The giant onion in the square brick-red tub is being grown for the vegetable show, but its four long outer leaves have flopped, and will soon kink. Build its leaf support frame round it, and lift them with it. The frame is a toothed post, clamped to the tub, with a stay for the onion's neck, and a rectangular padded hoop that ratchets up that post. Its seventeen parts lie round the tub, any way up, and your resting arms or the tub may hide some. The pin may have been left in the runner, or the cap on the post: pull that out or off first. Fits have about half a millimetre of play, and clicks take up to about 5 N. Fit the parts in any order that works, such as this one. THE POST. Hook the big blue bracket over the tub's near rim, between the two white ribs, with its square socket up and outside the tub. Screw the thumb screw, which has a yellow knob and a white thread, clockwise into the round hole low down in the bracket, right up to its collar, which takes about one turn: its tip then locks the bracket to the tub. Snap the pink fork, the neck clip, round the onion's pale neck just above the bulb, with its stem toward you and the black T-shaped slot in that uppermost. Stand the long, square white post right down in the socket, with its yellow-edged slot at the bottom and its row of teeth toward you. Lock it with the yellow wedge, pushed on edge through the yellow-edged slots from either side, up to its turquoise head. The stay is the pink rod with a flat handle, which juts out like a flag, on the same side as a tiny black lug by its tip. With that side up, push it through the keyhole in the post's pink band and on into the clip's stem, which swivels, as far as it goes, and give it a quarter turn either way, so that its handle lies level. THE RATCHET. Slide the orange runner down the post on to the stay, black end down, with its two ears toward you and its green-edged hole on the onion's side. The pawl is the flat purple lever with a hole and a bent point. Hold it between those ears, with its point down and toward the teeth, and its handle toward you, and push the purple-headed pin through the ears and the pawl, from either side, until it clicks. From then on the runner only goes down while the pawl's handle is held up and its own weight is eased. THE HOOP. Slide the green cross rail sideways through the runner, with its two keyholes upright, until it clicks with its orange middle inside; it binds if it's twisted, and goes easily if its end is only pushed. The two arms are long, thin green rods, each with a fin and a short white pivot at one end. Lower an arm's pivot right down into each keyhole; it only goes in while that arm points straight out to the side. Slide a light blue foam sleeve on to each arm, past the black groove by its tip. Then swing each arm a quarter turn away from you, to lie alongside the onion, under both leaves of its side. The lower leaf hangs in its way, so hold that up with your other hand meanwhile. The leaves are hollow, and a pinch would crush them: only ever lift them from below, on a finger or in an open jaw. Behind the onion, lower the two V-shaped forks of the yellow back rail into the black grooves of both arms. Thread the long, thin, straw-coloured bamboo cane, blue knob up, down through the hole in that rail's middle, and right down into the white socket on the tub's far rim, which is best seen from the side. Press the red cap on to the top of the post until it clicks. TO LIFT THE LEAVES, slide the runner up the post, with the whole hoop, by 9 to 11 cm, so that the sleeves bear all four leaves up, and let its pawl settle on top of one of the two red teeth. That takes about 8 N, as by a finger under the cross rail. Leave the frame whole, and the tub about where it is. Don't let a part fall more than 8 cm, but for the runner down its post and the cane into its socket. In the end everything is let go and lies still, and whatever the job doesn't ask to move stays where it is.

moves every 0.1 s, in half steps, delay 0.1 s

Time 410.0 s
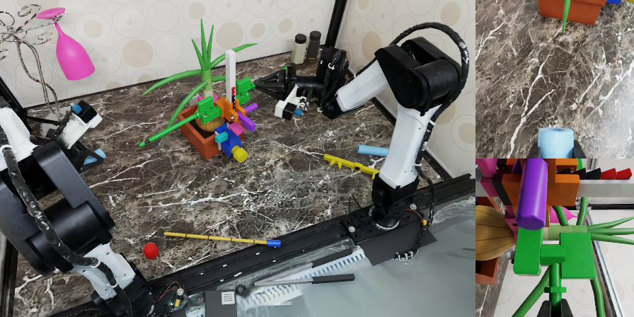C551 R512630420400498505502400499009 L423635364542576549574502432023

L577460480500530487490
L569468486500522487490
L560476487498516487490
L549478492500510489490
L542480494500506489490
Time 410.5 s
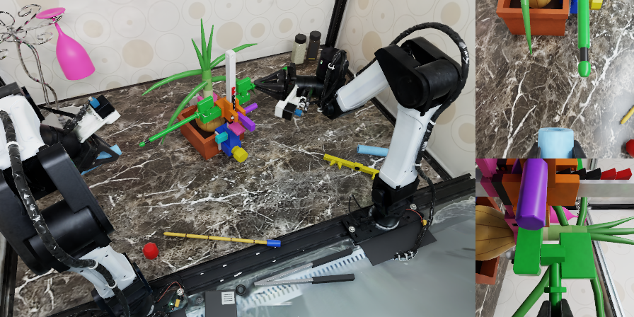C551 R512630420400498505502400499009 L432632364550576542563501422023

L537482496501502490490
L534484499501500490490
L534486501501500490490
L534490499500498489490
L529490495500498489490
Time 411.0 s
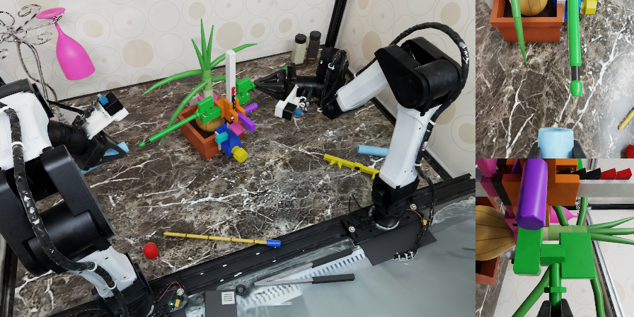C551 R512630420400498505502400499009 L436631366551576541561502421023

L524490491500498489490
L521490488500498489490
L521490488498500489490
L522490486498500489490
L522490486498500489490
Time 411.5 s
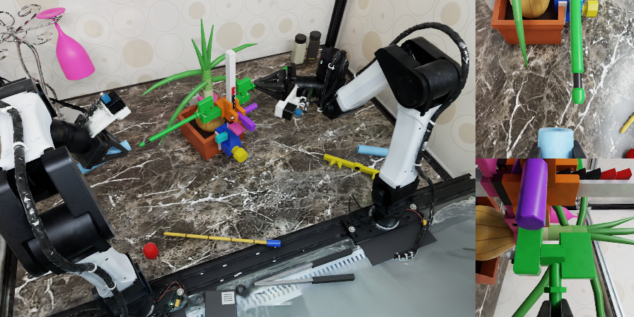C551 R512630420400498505502400499009 L436631366551576542562502421023

L520492486497500490490
L517494487498500493490
L512498491498500495490
L506500496
hold
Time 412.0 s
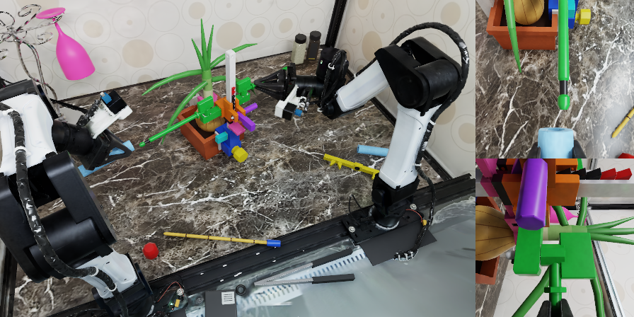C551 R512630420400498505502400499009 L439630364554574541562499422023

hold
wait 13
L503508499
L505512498497500501490
L508516496
L508510501
